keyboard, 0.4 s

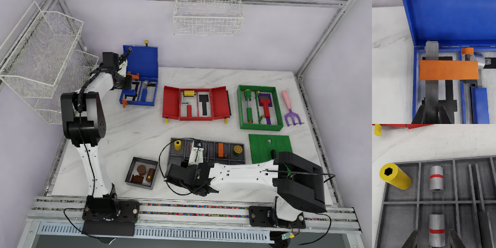R 42 789 290, -4 75 66, 99 11 -7, 32. L -270 771 675, 4 81 58, 100 1 -8, 14. Camera 853, 2 86 51, 100 -2 0

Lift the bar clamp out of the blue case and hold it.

R> d1 f1 L> f1 x14
